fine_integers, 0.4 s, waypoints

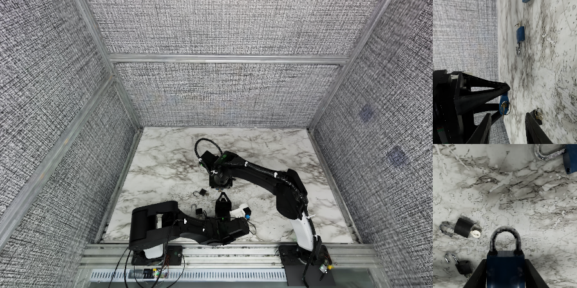R 275 47 92, 13 5 -99, 1 -100 -5, 38. L 214 31 100, 96 -3 -27, -27 -2 -96, 37. Camera -119 68 887, 64 -1 -77, 0 -100 1
27533,4655,9246,-30874,-79,-1942,3815,21375,3082,9981,-14134,14224,-11058,3744

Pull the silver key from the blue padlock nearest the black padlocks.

28050,3690,8137,-31644,53,-2521,0,22148,4089,9267,-13816,14267,-10588,3824
